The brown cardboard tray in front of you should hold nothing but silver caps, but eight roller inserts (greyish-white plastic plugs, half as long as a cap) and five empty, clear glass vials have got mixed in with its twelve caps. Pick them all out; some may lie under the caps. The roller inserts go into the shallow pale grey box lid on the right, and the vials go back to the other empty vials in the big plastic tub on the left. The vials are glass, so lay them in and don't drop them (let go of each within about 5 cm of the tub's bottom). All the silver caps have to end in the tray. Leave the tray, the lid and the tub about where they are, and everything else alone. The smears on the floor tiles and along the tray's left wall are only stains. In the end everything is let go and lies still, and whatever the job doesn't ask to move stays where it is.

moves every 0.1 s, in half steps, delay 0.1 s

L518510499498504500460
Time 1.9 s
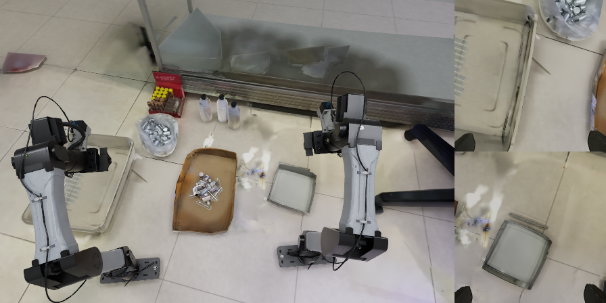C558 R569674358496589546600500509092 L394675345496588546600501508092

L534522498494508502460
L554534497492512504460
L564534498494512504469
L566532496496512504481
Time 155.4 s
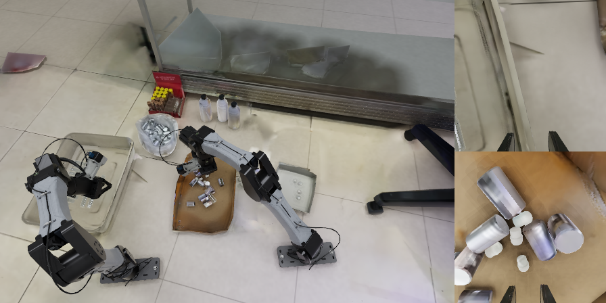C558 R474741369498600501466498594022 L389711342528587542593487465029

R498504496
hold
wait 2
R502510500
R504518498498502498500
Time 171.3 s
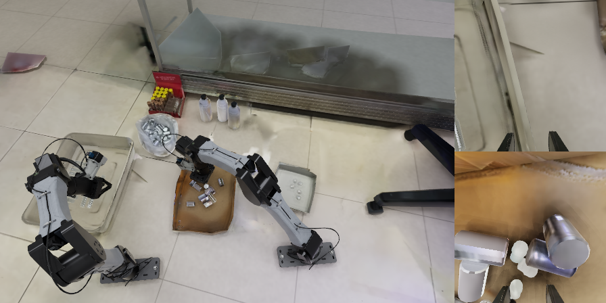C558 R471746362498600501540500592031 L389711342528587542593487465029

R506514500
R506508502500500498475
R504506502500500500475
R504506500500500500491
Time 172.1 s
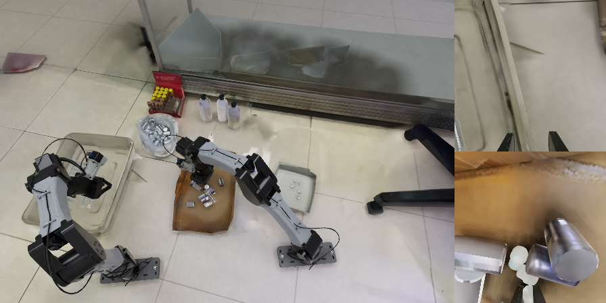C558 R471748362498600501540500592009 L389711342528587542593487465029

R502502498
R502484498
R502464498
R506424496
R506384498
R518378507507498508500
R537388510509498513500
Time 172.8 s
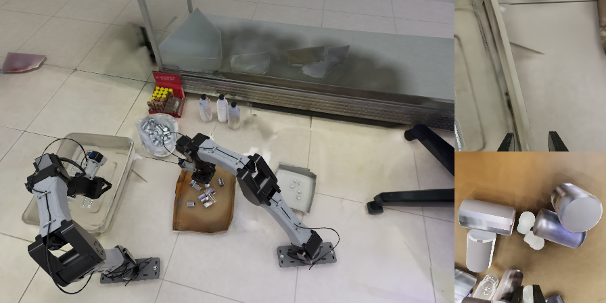C558 R475742360504600497540502591009 L389711342528587542593487465029

R542410507509498511500
R536430506507498508500
R522450501506496506500
R516460499506496506500
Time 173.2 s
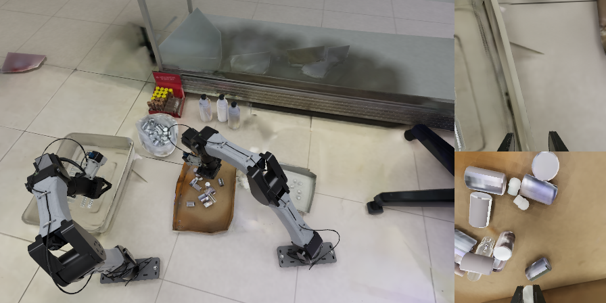C558 R481733360502600498541501591009 L389711342528587542593487465029

R512460505506496506500
R505454508507498508500
R501452510509498511500
R500452508509498511500
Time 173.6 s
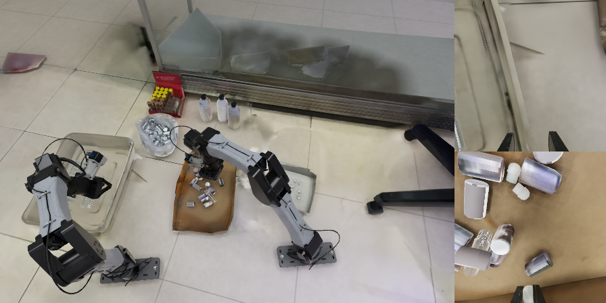C558 R483734359503600497541502591009 L389711342528587542593487465029

R498452508507498510500
R498454508507498508500
R498454508507498508500
R498458508507498508500
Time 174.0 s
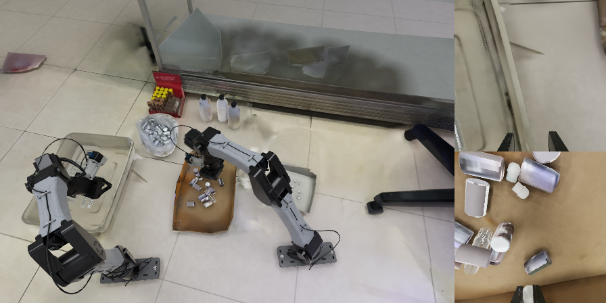C558 R483733359502600498540501591009 L389711342528587542593487465029

R498470506506498506500
R498484504
R498496502
hold
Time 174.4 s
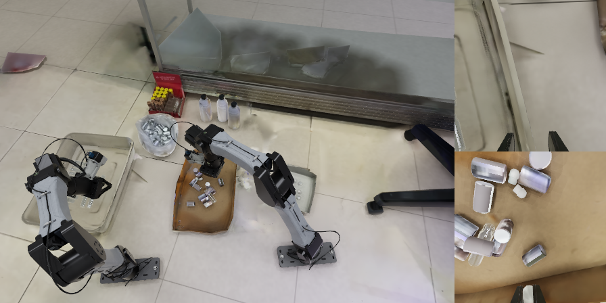C558 R483728360499600500540500592009 L389711342528587542593487465029

hold
hold
hold
hold
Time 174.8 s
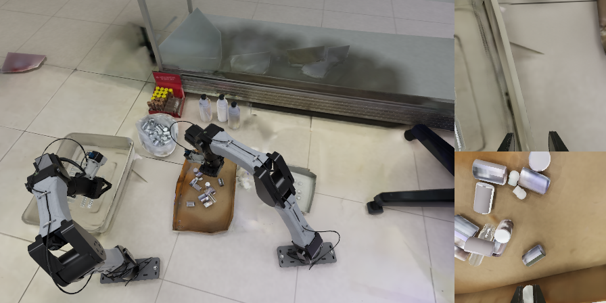C558 R483728360498600501539500592009 L389711342528587542593487465029

R500504500
R500504500
R500504500
R500504500
R522502495498502498500 L516504505496498502471
R545500491498506498500 L533510512494496502471
R573498482498508498500 L553516517490490505491
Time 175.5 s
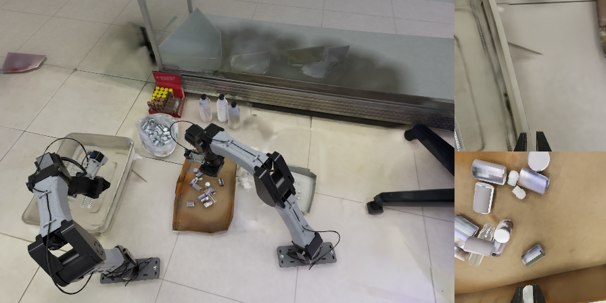C558 R484728360499600500540500592009 L391711343528587541592488464005

R585490481502510500500 L563522514484484505500
R589486479502510502500 L565524512480480505500
R565492484502506500500 L540522506484478505500
R565500482500506500500 L538524506484476505500
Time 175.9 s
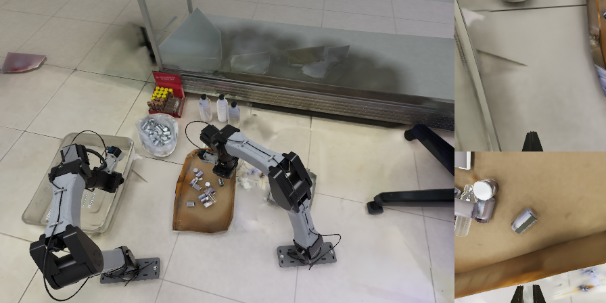C558 R497726358499600500546500589009 L403714347525589537593488465000

R573508480498506498500 L543526511484478507500
R588506475498508498500 L557528516481478509500
R567502484 L537526510484478507500
R565502482500504500500 L535530514481476509500
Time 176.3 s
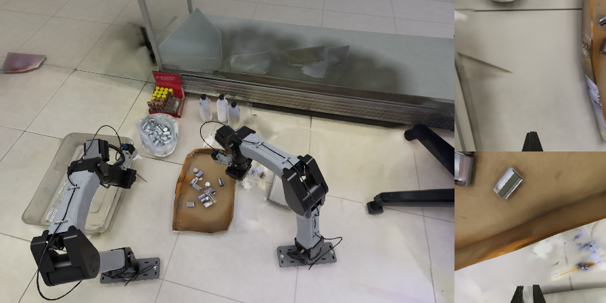C558 R509726356499600500550500587009 L413716349521592533595488471000

R573508478500504500500 L541528521481476509500
R588510475498508498500 L554528527483478511500
R567506480 L536512528489480509500
R565508482500504500500 L536508532493478510500
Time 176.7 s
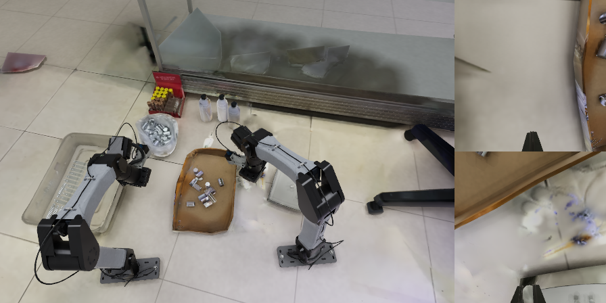C558 R521725354499600501554500584009 L422721351517596523597488478000

R571512478500504498500 L544508537491478511500
R586512475498506498500 L558514538489480511500
R565510480 L540512531491480509500
R565514480500502500500 L538514526491480509500
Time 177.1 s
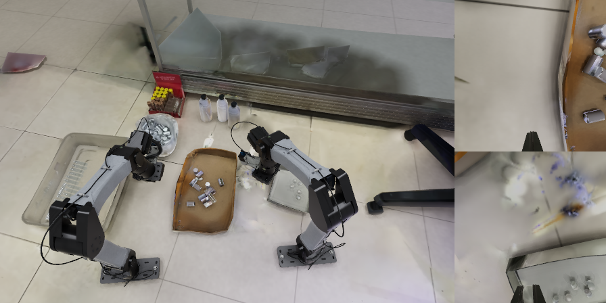C558 R531725352499600501558500581009 L431723355514597519598490483000

R572520476498504500500 L544514529489480511500
R584522473498506498500 L558518534487480511500
R561518478 L542514527491482511500
R557526477498500500500 L542520529491482511500
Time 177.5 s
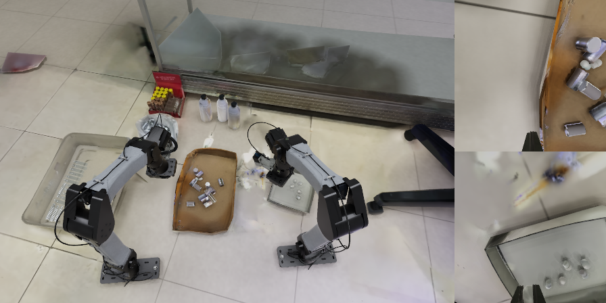C558 R545726350499600502563499578009 L442726359509599513599492491000

R561536478498502500500 L548526531489480511500
R570542474496504500500 L558536534487482511500
R552536477 L547548525487482511500
R533530480 L533546522491482511500
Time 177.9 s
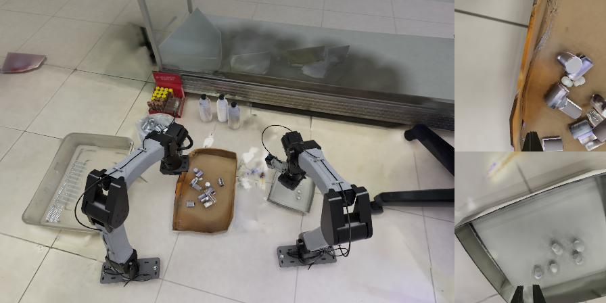C558 R555729348500600502567499575009 L451731362505600506600495498000

R519526481496496500500 L519542517493484512500
R515524483 L513536517493488510500
R509520485 L507526512495492510500
R505516486 L503524510498494508500
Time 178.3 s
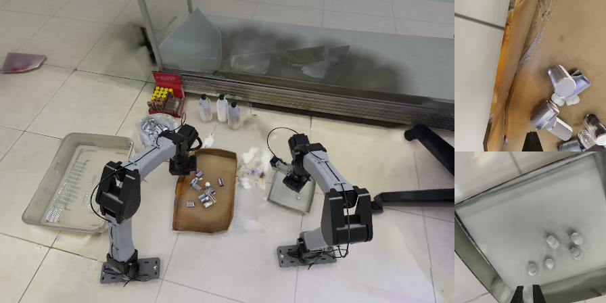C558 R559731347500600502566499575009 L456738364503600501600497505000

R501516486 L502522508500496508500
R501516486 L499524510502498506500
R501516486 L497524510502498506500
R501514486 L498526508502498506500
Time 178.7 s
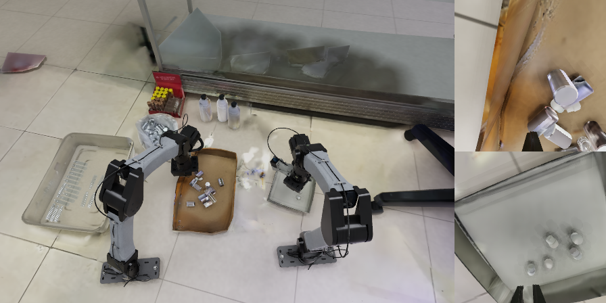C558 R559732347500600502566499575009 L457740364502600500600498506000

R501510488 L494530504500498508500
R500506494 L492532500498500508500
L490532495495500510500
L490530495495500510500
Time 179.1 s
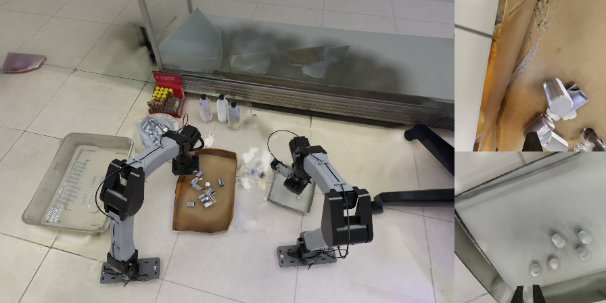C558 R559733346500600500565500576009 L457741366503600501600497507000

L490528495497500510500
L490524495498500508500
L490522495498500508500
L490522493498500508500
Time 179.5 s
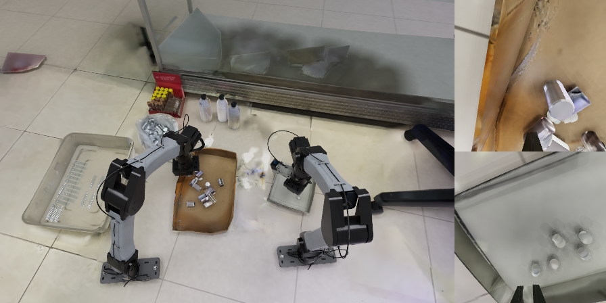C558 R559733345500600500565500576009 L457741366503600501600497507000

L490522495498500508500
L490518495498500508500
L494512498498500506500
L496506498
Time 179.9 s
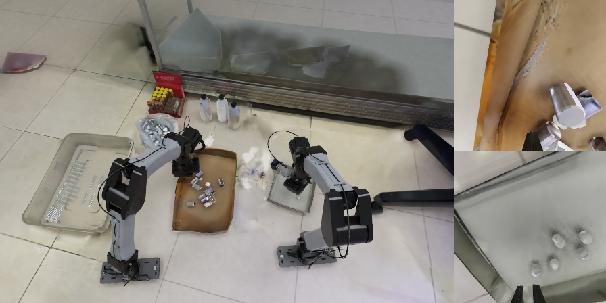C558 R559733345500600500565500576009 L457743365500600500600500507000

hold
hold
hold
hold
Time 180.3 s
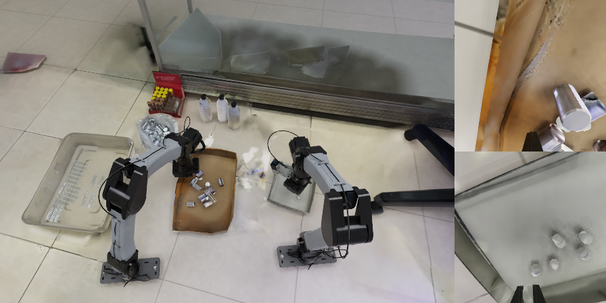C558 R559733345500600500566500576009 L456744365499600500600501507000

L500508498
L498518496498500500500
L498522496
L498522498
L502518502
